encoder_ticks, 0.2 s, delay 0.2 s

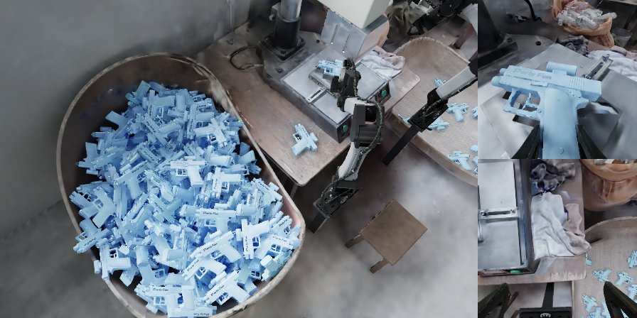R joints -14 78 97 -84 -5 -12, 273 -373 304, 44 -1 -90, -1 -100 0, 93. L joints -45 102 57 20 -1 0, 363 -40 155, 65 -64 -42, -70 -71 0, 39. Camera -111 961 1319, 35 -30 -89, -65 -76 0
1890,2931,3152,1091,1986,1910,93,1538,3206,2701,2273,2042,2047,39

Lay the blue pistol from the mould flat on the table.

1890,2931,3152,1091,1986,1910,93,1604,3192,2687,2269,2045,2049,0
